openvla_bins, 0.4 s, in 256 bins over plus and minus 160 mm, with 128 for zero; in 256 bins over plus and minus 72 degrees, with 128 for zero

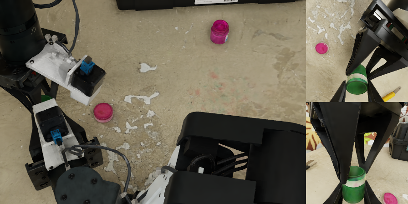R -154 24 717, -42 -76 49, 91 -35 23, 33. L -158 -4 696, 10 72 69, -49 64 -60, 34. Camera 716, 0 -54 -84

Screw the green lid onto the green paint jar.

128 128 129 128 128 128 162 127 128 128 128 128 128 40
